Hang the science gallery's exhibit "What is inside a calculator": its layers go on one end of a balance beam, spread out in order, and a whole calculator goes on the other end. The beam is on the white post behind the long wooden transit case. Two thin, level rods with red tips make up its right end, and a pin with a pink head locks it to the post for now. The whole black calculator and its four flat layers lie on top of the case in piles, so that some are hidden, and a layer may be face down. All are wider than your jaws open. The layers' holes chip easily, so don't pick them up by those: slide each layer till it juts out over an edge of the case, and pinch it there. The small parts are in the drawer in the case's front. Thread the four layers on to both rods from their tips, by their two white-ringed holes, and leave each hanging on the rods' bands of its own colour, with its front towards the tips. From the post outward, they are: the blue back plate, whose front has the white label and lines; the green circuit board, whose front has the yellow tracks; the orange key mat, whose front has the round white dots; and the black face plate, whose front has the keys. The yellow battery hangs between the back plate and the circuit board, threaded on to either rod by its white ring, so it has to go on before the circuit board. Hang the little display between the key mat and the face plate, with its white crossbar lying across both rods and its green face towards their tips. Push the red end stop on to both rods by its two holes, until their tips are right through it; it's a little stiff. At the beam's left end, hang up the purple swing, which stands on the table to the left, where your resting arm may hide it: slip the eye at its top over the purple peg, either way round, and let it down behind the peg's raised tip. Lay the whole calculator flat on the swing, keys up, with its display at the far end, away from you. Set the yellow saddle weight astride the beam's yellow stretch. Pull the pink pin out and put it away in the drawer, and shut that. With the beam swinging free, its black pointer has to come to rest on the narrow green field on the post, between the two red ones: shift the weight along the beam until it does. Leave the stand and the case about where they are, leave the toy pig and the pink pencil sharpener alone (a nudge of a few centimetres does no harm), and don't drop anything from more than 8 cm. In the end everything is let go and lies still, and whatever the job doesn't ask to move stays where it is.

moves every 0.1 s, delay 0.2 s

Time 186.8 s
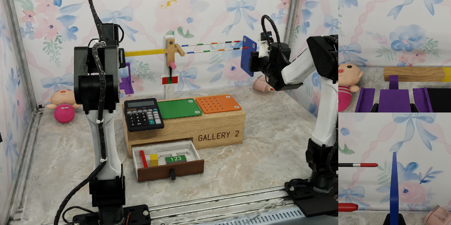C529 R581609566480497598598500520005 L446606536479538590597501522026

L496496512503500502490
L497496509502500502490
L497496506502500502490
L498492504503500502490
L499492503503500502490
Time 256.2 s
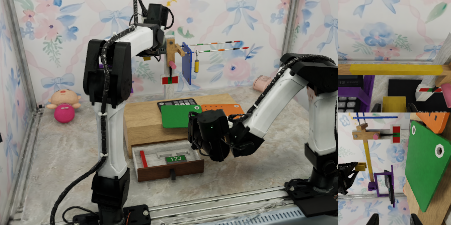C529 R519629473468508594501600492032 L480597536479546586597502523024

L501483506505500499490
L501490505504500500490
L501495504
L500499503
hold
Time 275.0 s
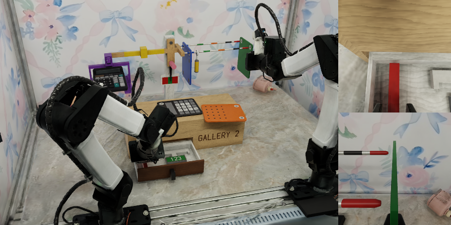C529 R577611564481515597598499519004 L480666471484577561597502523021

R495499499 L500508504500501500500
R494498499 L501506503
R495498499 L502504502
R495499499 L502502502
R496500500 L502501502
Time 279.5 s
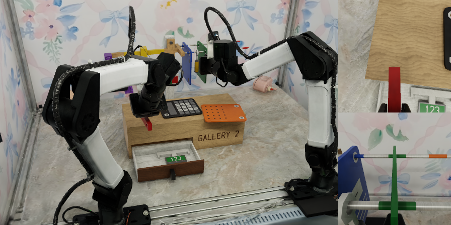C529 R534610554479513597598500521004 L480631481477579556594504533012

R499505499 L504485539506497498490
R499505499498499499505 L504488541506497498490
R499505499498499499505 L503489541506497498490
R499504499 L504489536505497498490
R499502500499499499512 L504494531506498498490
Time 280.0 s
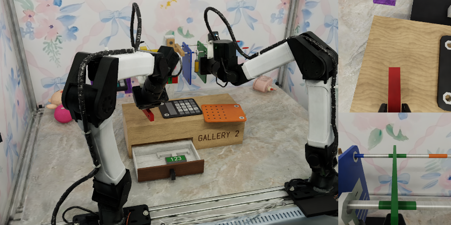C529 R534611554479514597598500521006 L480631495474579555592504538012

R499501500500500500512 L504498525506499498490
R500500500500500500506 L502503522506500499490
L502506520505500499490
L502507516504500499490
L501508510503500499490
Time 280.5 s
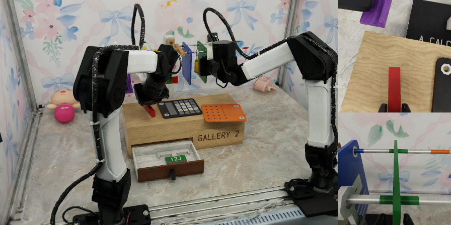C529 R533612554479515597598499522018 L480634504473578556591502541012

L501508507
L500507506
L501504506
L501505505501500500490
L501505503
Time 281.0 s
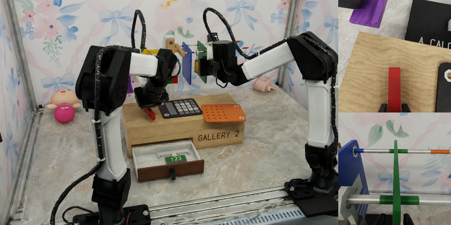C529 R533612554479515597598499522018 L480638506473578557591502541012

L500506502
L500504501
L500501502
L501498503
L501497503
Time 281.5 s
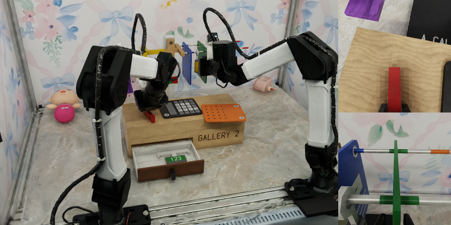C529 R533612554479515597598499522018 L480640506473578556591502541012

L501497503
L501498503
L500498502
hold
hold
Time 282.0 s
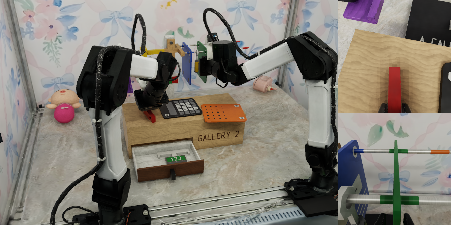C529 R533612554479515597598499522018 L480640507473578557591501541012

hold
hold
R503498492 L500500500500500501521
R506497483500501500500 L500500500500500501521
R509496473 L499500500500500501518
R512494466500502501500
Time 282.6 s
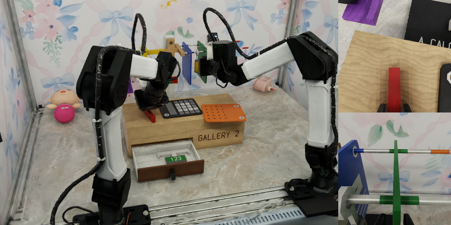C529 R533612553479515597598499522018 L480640507473577557591501541022

R516492458500503504500 L501495491498500501500
R520493453499504506500 L502489482496499502500
R520497456498504513500 L505480476496501502500
R519499462497505519500 L509469473498502501500
R520505470495506524500 L509469474496514502500
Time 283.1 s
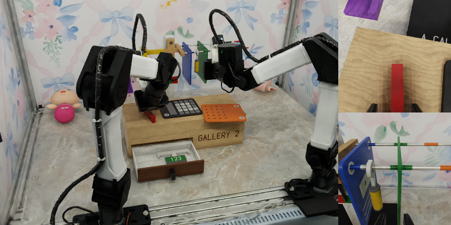C529 R536610541477515596597501523018 L480640506473578556591503541031

R520508473495506528500 L508476474492525504500
R520508474495506530500 L505488472486533506505
R520506474495507531500 L505496469483538507505
R520505473495507531500 L503501467481539507506
R520505473495507532500 L503502464480541507500
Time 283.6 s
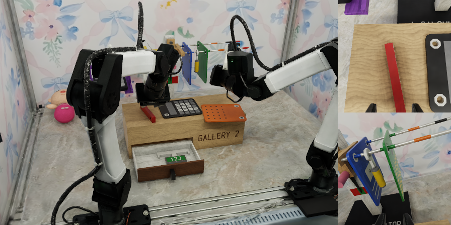C529 R542612526477514596594530518018 L483632497481581555598510519034

R520508473495507531500 L502502463480542507505
R520510473495508531500 L503501462480542507500
R519511473495508531500 L504498463481542506505
R519512472495508531500 L504494464483542506500
R519513472495508531500 L503491465483542505505
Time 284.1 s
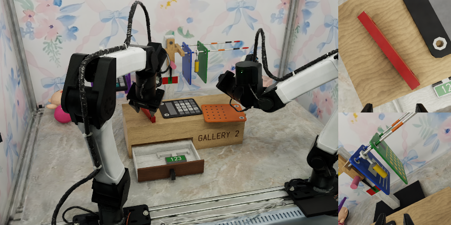C529 R547614515477512597577562511018 L481633487494591540594519471042

R519514471495509532500 L502491465483541505500
R519515471495509532506 L502491465483541505505
R518517470495509531506 L502494464482541505500
R518519470495509530507 L502497463480541505505
R518520470494510529500 L502498463479541505500
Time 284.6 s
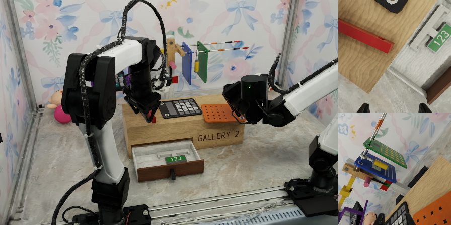C529 R550619503477509597550587503022 L480631477500597524567518428048

R518522470495510528500 L503497467481536504500
R519524471495510526500 L504496471483532503500
R515526470495507522505 L505495478488522501500
R511524470495505520505 L506495483491514499500
R510519480497504512500 L506495486493507498500
